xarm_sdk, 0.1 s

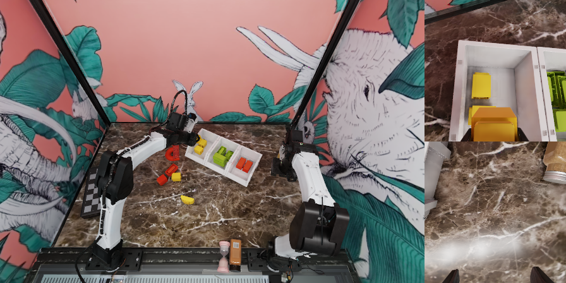R 298 -355 163, 23 -5 -97, -18 -98 1, 55. L 512 17 140, 53 -47 -71, -50 -85 19, 30. Camera -118 -61 887, 63 -1 -77, 0 -100 1
right.set_servo_cartesian([298.1, -355.1, 163.0, 179.6, -13.5, -10.2])
right.set_gripper_position(509)
left.set_servo_cartesian([512.4, 17.0, 139.5, 165.4, -43.0, -20.3])
left.set_gripper_position(283)

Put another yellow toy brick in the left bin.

right.set_gripper_position(510)
left.set_servo_cartesian([538.5, -13.1, 122.2, 162.0, -43.0, -17.9])
left.set_gripper_position(0)
